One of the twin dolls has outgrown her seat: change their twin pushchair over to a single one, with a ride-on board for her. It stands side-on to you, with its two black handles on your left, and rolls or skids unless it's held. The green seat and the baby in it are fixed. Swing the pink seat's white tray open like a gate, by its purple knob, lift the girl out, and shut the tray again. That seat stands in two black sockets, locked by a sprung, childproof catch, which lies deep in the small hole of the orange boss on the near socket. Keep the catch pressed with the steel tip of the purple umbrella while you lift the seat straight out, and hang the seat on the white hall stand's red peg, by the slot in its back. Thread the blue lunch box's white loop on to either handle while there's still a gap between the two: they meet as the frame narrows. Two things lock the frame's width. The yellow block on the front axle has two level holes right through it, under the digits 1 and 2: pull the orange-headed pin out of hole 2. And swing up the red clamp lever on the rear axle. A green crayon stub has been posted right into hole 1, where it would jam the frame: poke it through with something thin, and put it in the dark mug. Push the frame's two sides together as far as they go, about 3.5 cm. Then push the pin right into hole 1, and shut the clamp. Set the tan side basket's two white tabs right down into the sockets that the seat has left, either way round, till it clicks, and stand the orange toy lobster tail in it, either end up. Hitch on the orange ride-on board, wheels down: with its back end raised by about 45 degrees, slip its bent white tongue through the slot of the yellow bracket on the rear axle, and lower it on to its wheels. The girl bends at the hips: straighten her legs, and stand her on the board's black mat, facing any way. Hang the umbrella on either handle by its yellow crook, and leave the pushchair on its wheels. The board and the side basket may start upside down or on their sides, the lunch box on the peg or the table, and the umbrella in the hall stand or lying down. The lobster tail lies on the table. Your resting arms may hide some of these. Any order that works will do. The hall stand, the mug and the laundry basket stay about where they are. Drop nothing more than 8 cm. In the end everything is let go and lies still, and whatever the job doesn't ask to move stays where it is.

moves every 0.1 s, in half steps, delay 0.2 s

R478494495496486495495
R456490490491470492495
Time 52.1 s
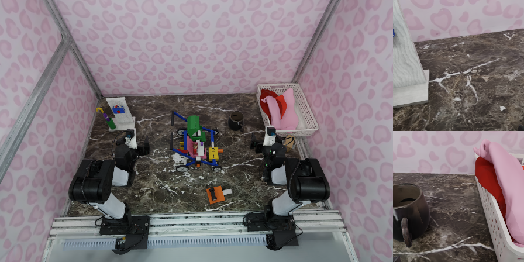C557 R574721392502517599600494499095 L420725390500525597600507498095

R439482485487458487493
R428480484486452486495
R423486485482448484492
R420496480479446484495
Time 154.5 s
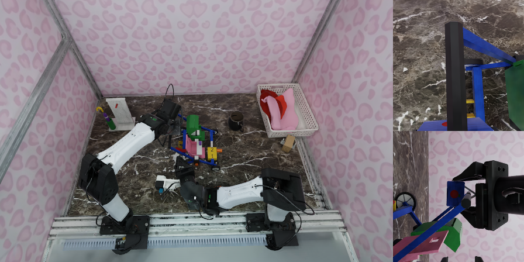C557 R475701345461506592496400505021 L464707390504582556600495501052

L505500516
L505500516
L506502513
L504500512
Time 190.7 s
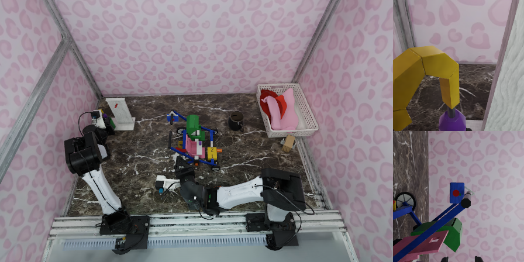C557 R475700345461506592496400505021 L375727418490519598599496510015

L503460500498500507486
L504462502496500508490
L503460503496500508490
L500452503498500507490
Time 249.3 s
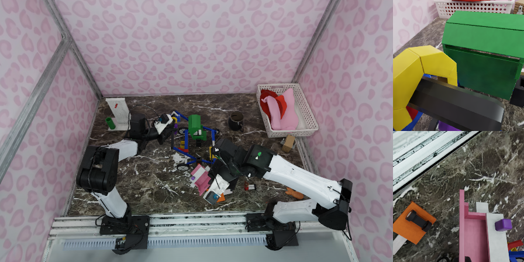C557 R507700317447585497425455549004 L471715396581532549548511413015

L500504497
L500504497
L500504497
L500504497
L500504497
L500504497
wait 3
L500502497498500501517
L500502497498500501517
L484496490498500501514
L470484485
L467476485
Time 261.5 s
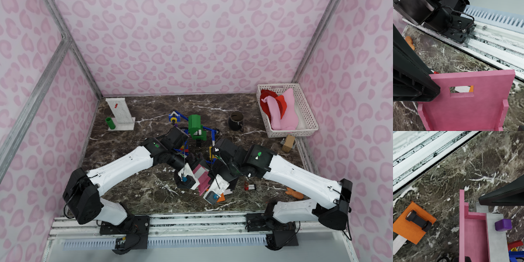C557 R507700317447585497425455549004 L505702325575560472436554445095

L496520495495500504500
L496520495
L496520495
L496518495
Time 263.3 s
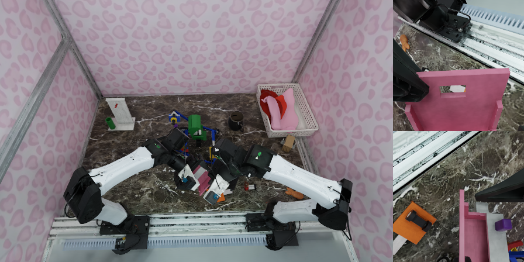C557 R507700317447585497425455549004 L505705324574561471435552444095

L506506498
L512510496
L513510494
L513510497
L514510499
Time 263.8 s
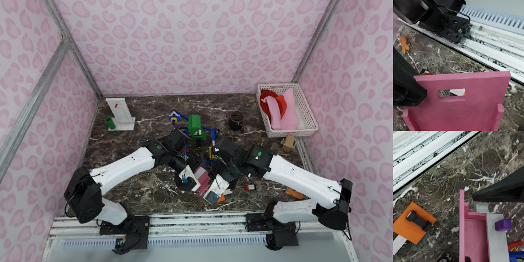C557 R507700317447585497425455549004 L506706323574560470435552445095

L513510500
L510510500
L511508501
L508506501
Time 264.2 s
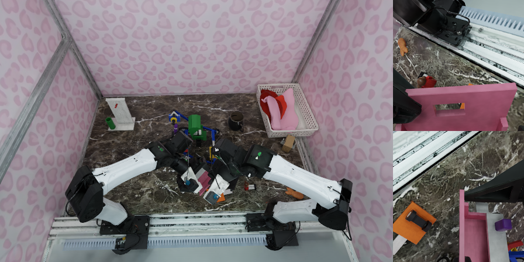C557 R507700317447585497425455549004 L507707322574560470435552445095

L507506502
L503504503
L503502503
hold
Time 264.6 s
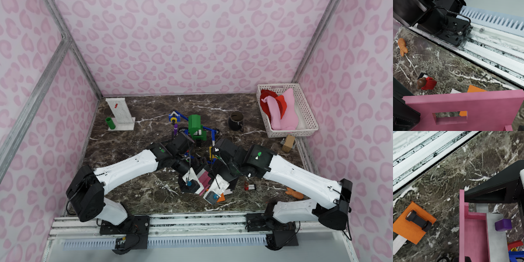C557 R507700317447585497425455549004 L509708322574560470435552445095

hold
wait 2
L501502502500498500460
L500502500500498500460
L500502500500498500460
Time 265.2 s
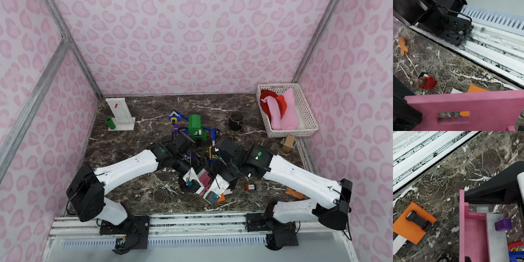C557 R507700317447585497425455549004 L509708322574560470435552444086

L500500500500500500460
L498498501500500500460
L498498501500500500460
hold
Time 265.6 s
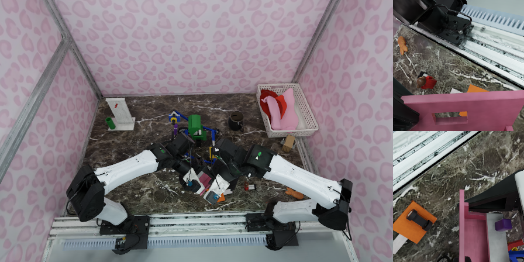C557 R507700317448585497425455549004 L509708322574560470435552444072

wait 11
R497498500500500500514
R497498500500500500514
R498498501500502500511
L504496502
R506502501 L504496502
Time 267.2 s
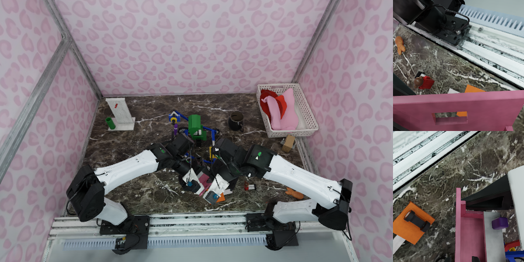C557 R506700317447584497425454548016 L508709322573561470435551444072

R507502499 L504496505
R517482499 L504496505
R530462499 L503496503
R537450498 L504494502
R543446499 L504494502
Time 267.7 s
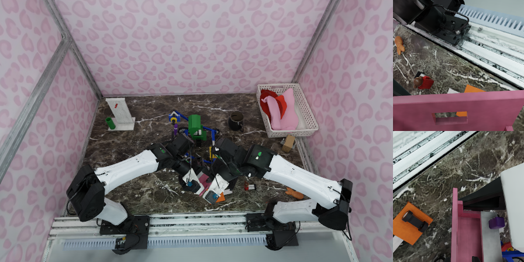C557 R507698317446584497426454548017 L508709322573561470435551444072

R537454498 L503496503
R537464495498500494500 L503496503
R534484491497498490500 L503496503
R529494492497500490500 L503496503
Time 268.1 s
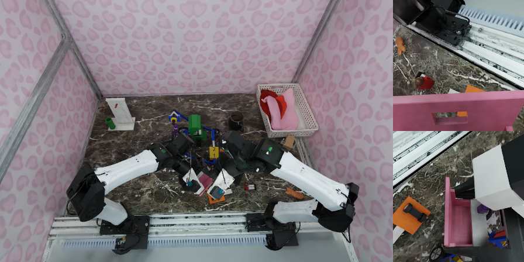C557 R510689318444583499427451549017 L509709322574561470435551444072

R524500491497500490500 L503496503
R521502494495500491500 L503496503
R517502496497500493500 L504496502
R516502497497502493500 L503496503
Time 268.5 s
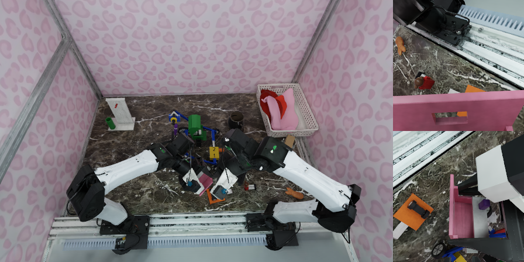C557 R511687318445584498426453548017 L509709322574561470435551444072

R515504496497502493500 L503496503
R515504496497502493500 L503496503
R515504496498502494500 L504496502
R513502497498502494500 L503496503
R513504497498502494500 L503496503
R515504496498502494500 L503496503
R513504497498502494500 L503496503
R513504497498502494500 L503496503
R513504497498502494500 L503496503
R515504496498502494500 L503496503
R515504496498502494500 L503496503
R513502497498502494500 L503496503
R512502498498502494500 L503496503
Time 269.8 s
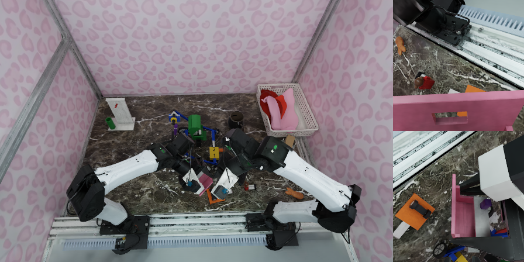C557 R512687318445584498426453548017 L509709322574561470435551444072

R512502498498502494500 L503496503
R512502498 L504496502
R510502500 L504496502
R510502500 L503496503
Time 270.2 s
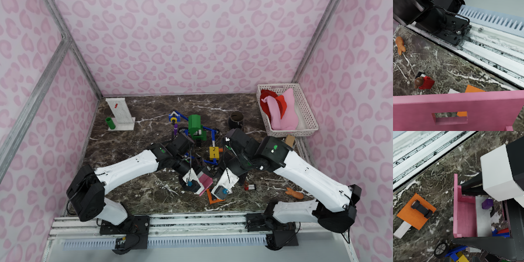C557 R512688318446584497426454549017 L509709322574561470435551444072

R509500498 L503498503
R509500498 L503498503
R509502498
R509502498 L501498502
R509502498 L478498515499484493490
R509502498 L456500528497470487490
R509502498 L435502537495458484490
R507500499 L432496540492454481490
R506500501 L439490542492454478490
R504502502 L439492539491454476490
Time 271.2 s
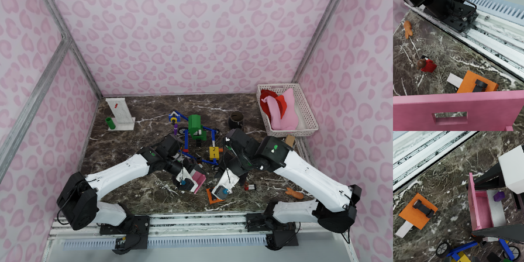C557 R513688317446584497426454549017 L501710327579558481446552434072

R504504502 L439492539491456473490
R503504503 L439492539491456473490
R503504503 L439490542491458473490
R503504503 L437488543491458473490
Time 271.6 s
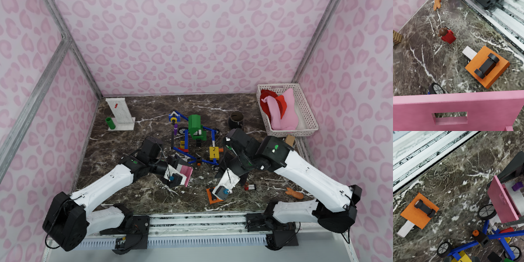C557 R513687317447585497425455549017 L487711336587550505474554420072

R503504503 L437488546491460473490
R503504503 L437490546491460473490
R503504503 L435492547494460474490
L435492547494462474490
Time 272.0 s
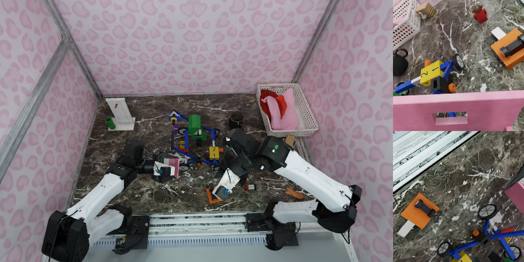C557 R513687317447585497425455549017 L475710346587542526501552415072

L458488531496474480490
L458486534499476480490
L453488538499472480490
L458494531499476483490
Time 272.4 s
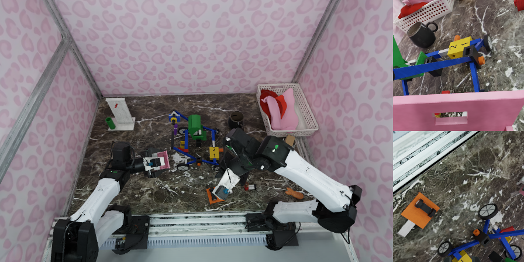C557 R513687317447585497425455549017 L465710353584535542522548415072

L455496534497472484490
L450494540498470481490
L457496532497474484490
L450498537497472484490
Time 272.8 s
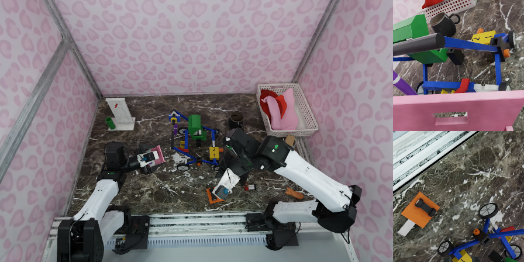C557 R513688317447585497425455549017 L456710360578531555539544419072

L445494544499468483490
L452498536499472486490
L449496539500468484490
L441494545500464484490
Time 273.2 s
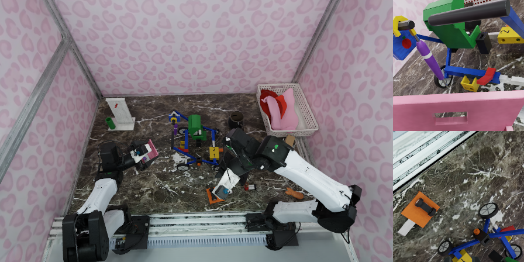C557 R513688317447585497425455549017 L448710366571528564553539424072

L449496539500468487490
L443496544500464487490
L435492547502460486490
L443494541501466489490
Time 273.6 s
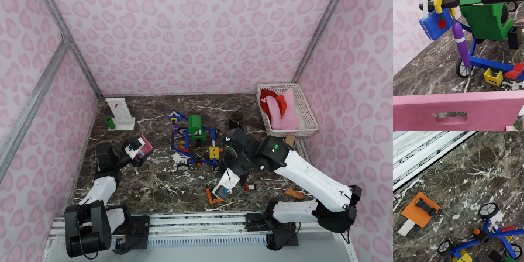C557 R513688317447585497425455549017 L440710372563526573566532432072

L437494543500462487490
L434488548502458486490
L441486542504464489490
L434480548506460488490
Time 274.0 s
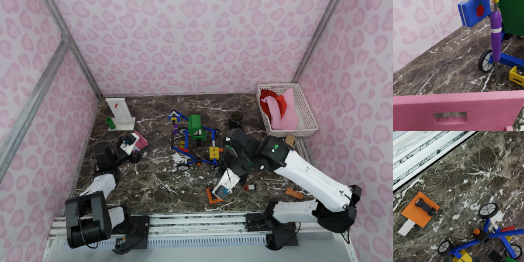C557 R513688317447585497425455549017 L432712378552526582578525442072

L427472556508458488490
L435470553508464491490
L430470556508460491490
L428470561507458489490
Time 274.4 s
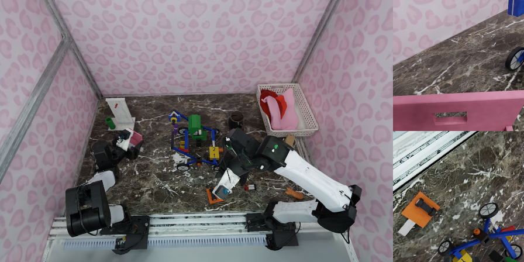C557 R514688317447585497425455549017 L422715385537527589589517458072

L434474556508462491490
L430476559507460489490
L428476563507458489490
L429476562508460491490
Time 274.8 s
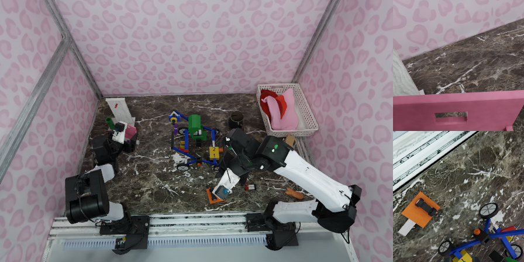C557 R514688317447585497425455549017 L414715392526528593595512470072

L434476561508462491490
L440476553509466492490
L448478550509470492490
L456476538511474494490
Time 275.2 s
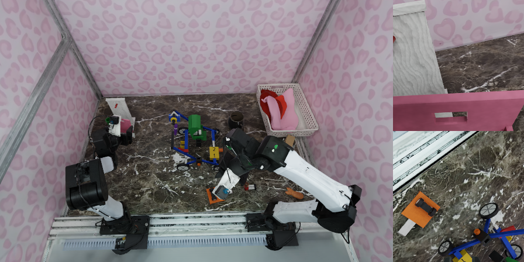C557 R514688317447585497425455549017 L405716400511530595599507486072

L464476532510478497490
L469474528510480497490
L473474527510484497490
L476476524509486498490
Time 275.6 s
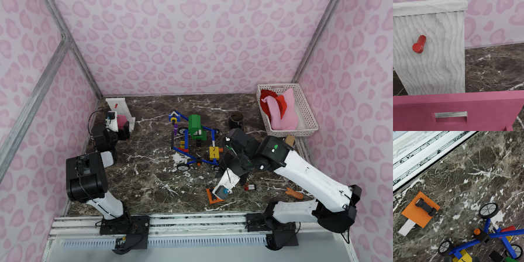C557 R514688317447585497425455549017 L399717406502531595600503497072

L478480520509486498490
L483484517507488499490
L484486515507488499490
L483486517507488499490
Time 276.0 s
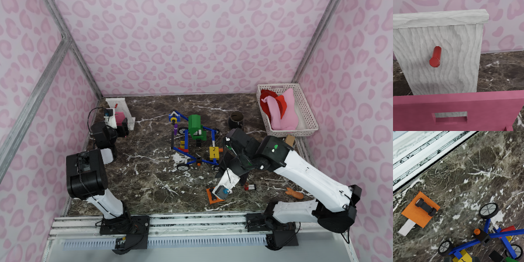C557 R514688317447585497425455549017 L396716409498530595600502502072

L486484514507490499490
L488482510507492499490
L491482508507494499490
L492484506507494499490
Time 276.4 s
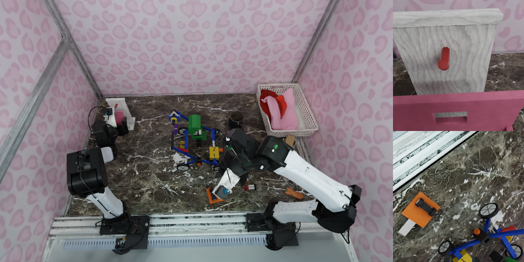C557 R514688317447585497425455549017 L395716410495530595600501505072

L494484505507494499490
L494484505507494499490
L494484505507496502490
L494484505507496502490
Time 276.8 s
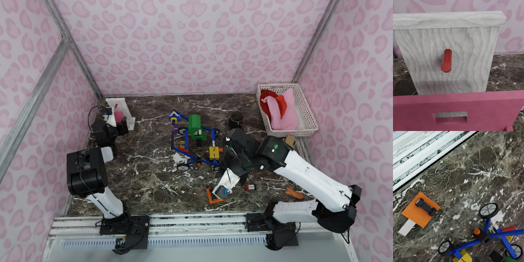C557 R514688317447585497425455549017 L395716410495530595600501505072

L494484505507496502490
L494484505507496502490
L494484505507496502490
L494484505507496502490
L494484505507496502490
L497486505506496501490
L498488504506498501490
L500488503
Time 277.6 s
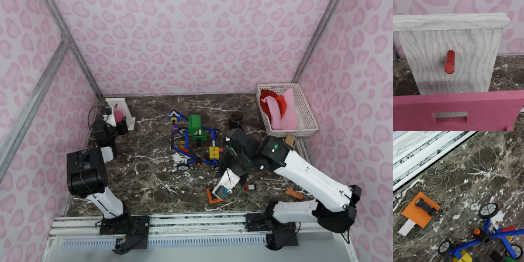C557 R514688317447585497425455549017 L394715410493529595600501507072

L500490503
L498490501
L498490501
L498490501
L500490503
L500490503
L498492501
L498494501
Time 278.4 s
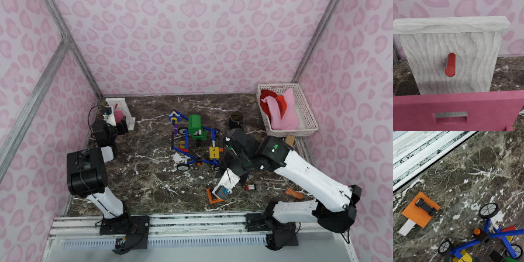C557 R514688317447585497425455549017 L394715411493529595600501507072

L498494501
L498494501
L499494508
L498494514
L500494516
L500494516503502500490
L500496516
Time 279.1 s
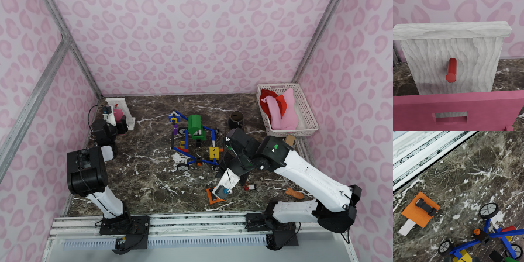C557 R514688317447585497425455549017 L394714412493528596600501507072

L500496516
L500496513
L502498509503500500490
L502500506
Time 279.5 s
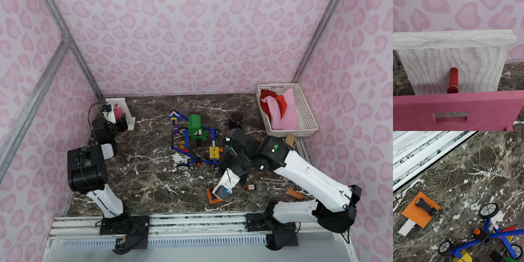C557 R514688317447585497425455549017 L393714414493527596600502507072

L501500504
L500498503
L501494502
L501494502
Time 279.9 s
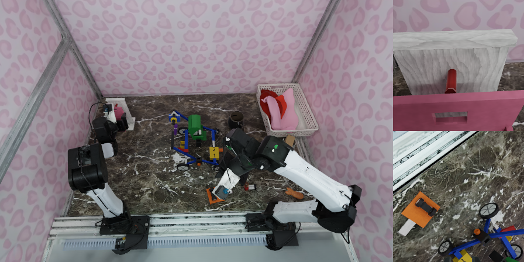C557 R514688317447585497425455549017 L394714415493528596600502507072

L501494502
L501494502
L501494502
L501496502
L501496502
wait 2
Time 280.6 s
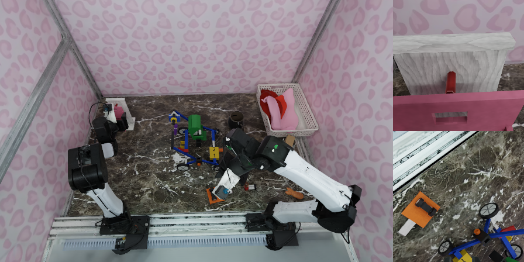C557 R514688317447585497425455549017 L394714415493527596600502506072

hold
L498500504
L498500510
L497502513
L497502513
L499504508
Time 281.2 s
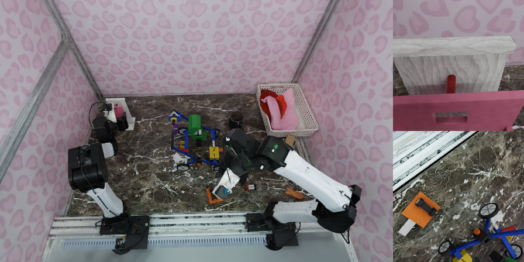C557 R514688317447585497425455549017 L394713416493526596600502506072

L501502507
L499502506
L499502506
hold
